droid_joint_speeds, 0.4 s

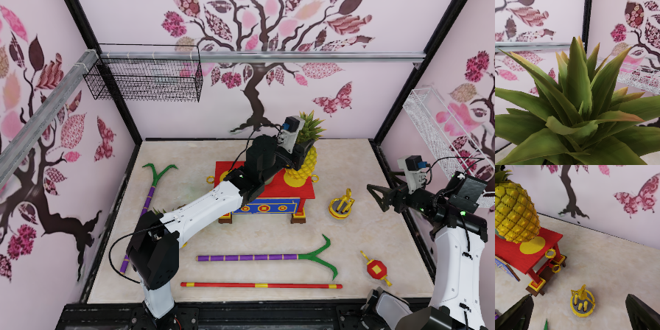R joints -33 60 58 -38 -56 -33, 297 -328 295, 80 47 -36, 50 -87 -2, 91. L joints -45 103 89 15 3 -3, 395 -108 372, 66 -75 2, -75 -66 6, 39. Camera -118 65 880, 63 -1 -77, -1 -100 0

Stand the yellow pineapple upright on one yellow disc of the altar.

[0.00, 0.00, 0.00, 0.01, -0.01, 0.00, 0.00, 0.00, 0.00, -0.02, 0.03, 0.00, 0.00, 1.00]
